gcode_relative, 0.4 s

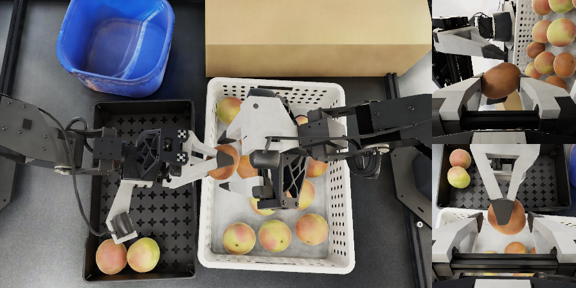R -8 -29 183, -1 71 -70, 100 2 0, 60. L -10 -22 183, -2 -97 -26, 1 26 -97, 41. Camera -127 -1 691, 28 -3 -96, -1 -100 2

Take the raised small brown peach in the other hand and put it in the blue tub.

T1 G91 G1 X4.5 Y-24.0 Z-7.3 A-2.0 B-2.4 C2.0 S60.8
T2 G91 G1 X31.1 Y44.1 Z0.4 A6.9 B-5.2 C1.6 S34.0
